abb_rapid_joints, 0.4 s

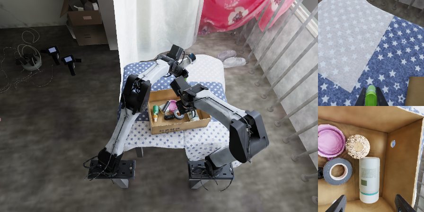R joints 32 82 58 -52 24 10, 281 -137 120, 40 -23 -89, 24 -91 34, 67. L joints -30 142 125 -36 22 22, 504 -135 92, 30 -60 -74, -87 -49 4, 14. Camera -198 34 901, 52 -2 -85, 1 -100 2
T_ROB_R: MoveAbsJ [31.6,82.3,58.1,-51.9,23.8,10.1], vmax, fine, tool0;
T_ROB_R: g_MoveTo 67.0;
T_ROB_L: MoveAbsJ [-30.4,142.2,125.5,-36.5,21.7,22.2], vmax, fine, tool0;
T_ROB_L: g_MoveTo 13.8;

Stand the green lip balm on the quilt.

T_ROB_R: MoveAbsJ [31.8,81.6,58.2,-52.2,24.1,10.4], vmax, fine, tool0;
T_ROB_R: g_MoveTo 67.1;
T_ROB_L: MoveAbsJ [-30.3,143.9,125.8,-33.9,19.9,22.7], vmax, fine, tool0;
T_ROB_L: g_MoveTo 0.0;
